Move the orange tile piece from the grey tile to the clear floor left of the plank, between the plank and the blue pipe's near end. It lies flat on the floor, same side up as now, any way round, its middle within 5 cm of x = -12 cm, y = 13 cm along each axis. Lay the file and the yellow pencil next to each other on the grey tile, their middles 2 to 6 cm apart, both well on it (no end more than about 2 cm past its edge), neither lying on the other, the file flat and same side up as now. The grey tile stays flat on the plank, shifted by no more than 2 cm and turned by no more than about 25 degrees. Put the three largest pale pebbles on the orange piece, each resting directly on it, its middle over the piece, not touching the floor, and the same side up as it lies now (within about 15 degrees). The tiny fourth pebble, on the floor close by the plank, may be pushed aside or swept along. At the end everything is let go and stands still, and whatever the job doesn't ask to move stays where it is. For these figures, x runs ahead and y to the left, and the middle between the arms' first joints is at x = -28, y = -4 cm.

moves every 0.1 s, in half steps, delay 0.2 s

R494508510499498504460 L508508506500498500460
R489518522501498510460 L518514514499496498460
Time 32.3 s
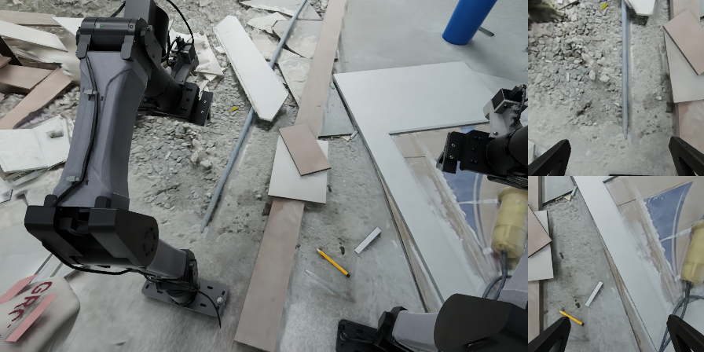C554 R592608331511589545596503471092 L458607367511589545597501474092

R480534541499494519461 L532526526499492496460
R470546558501492527481 L544530540501488496476
R463552570503490532491 L547536549501484496485
R459550576506490536500 L546538556501480498500
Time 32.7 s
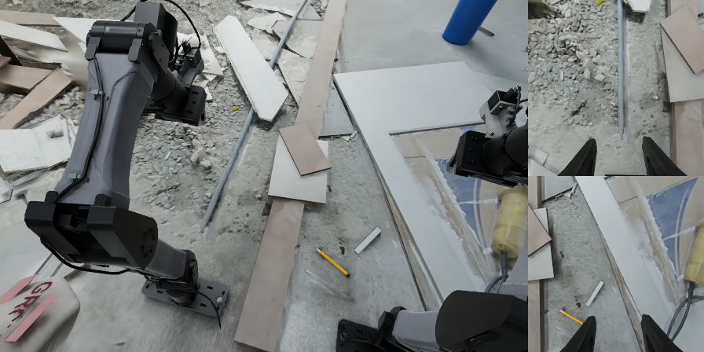C554 R591611333508590543596505472039 L461610368512590542597499474038

R457546576506490538500 L545536558501478498500
R455544579509490539500 L545536558503476497500
R455546577507490540500 L545536558503476497500
R452546575507490540500 L547538558503476497500
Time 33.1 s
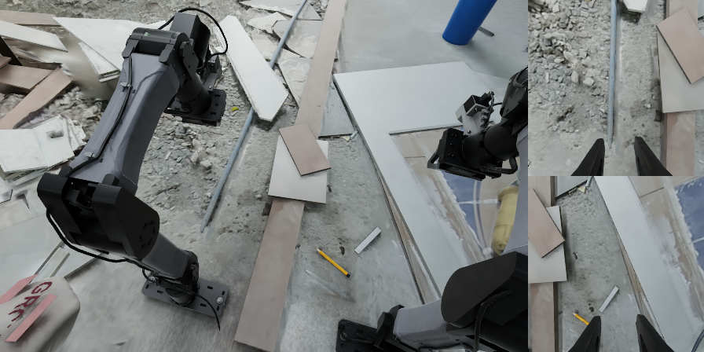C554 R588619341496591541596516475035 L469616373512591540598497478029

R450546576507490540500 L547536558503478495500
R450544574507490542500 L549538557503478495500
R450544574507490542500 L548538555503478495500
R450544574505490542500 L550538555503478497500
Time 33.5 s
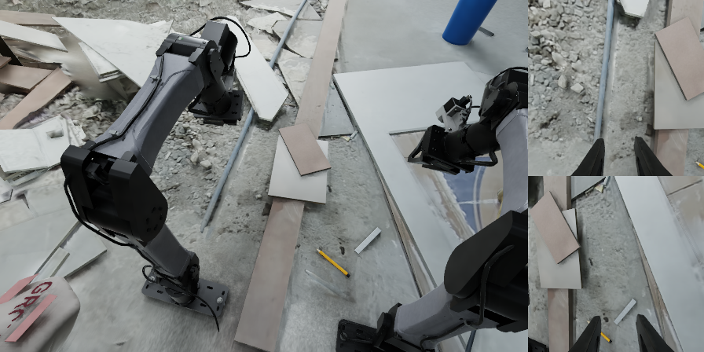C554 R583628353478589541592532479035 L478624380510592539599495487029

R447544573505490542500 L550538555503480497500
R447542573505490542500 L551536556505480496500
R449536572508490543500 L551530558507480496500
R450532574508490543500 L552524562507478496500
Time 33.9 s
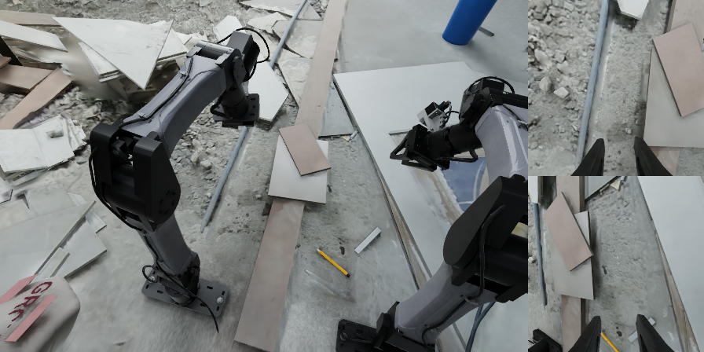C554 R579638362463584539587546482035 L486632386508593536600493494029

R451526578510490543500 L555520564509478493500
R451522580510490543500 L557516565509480493500
R451520578510490543500 L556518561509480493500
R450522576508490543500 L558520561509480493500
